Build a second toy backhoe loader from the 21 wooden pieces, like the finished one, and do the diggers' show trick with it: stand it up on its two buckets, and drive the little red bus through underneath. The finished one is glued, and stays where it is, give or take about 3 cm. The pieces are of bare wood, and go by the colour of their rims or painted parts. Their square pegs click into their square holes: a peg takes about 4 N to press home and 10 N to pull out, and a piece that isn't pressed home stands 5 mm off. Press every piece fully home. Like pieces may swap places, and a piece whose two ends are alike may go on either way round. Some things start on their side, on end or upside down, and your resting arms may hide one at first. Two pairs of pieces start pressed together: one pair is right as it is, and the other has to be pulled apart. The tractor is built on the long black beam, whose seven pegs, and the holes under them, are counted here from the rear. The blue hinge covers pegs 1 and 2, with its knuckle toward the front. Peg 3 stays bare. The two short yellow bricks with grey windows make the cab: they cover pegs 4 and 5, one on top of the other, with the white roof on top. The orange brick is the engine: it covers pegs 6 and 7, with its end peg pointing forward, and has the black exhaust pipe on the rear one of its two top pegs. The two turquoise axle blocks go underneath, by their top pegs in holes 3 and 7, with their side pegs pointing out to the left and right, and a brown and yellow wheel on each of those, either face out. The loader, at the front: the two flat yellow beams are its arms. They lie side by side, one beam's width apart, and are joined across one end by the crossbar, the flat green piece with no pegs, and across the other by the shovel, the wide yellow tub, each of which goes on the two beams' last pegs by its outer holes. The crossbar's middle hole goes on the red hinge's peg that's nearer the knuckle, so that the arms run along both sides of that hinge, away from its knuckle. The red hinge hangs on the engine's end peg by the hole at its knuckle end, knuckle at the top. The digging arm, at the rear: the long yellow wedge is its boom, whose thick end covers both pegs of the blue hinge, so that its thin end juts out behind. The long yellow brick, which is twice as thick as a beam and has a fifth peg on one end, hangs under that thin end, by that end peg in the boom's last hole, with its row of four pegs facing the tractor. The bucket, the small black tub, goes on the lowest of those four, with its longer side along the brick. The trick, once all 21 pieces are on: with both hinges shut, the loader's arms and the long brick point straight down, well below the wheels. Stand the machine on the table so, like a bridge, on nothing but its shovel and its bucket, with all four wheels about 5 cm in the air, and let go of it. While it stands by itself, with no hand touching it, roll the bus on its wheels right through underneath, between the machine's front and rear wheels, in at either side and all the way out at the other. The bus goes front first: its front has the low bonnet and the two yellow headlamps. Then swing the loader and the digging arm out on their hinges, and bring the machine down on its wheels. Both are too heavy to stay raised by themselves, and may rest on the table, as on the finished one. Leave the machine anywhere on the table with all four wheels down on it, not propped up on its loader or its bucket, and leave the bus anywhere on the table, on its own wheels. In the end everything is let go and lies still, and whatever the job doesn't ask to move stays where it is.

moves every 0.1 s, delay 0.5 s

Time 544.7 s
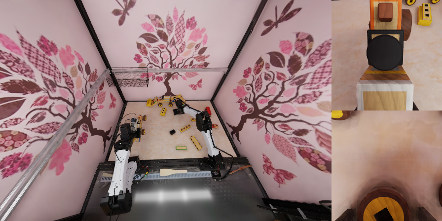C551 R534718424493589545598498519074 L442675343513561579599498486031

R497497501
R497497501
R497497501
R497497501
R497497501
R497497501
R498497501
R498498501
R499498500
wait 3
R500499500500500501460
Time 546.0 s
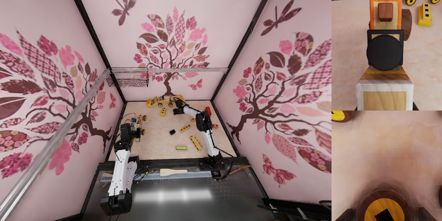C551 R533717425493589545598498519074 L442675343513561579599498486031

R500500499500500501460
R500499500500500500460
R500499499500500500460
R500499499500500500460
R500500499500500500460
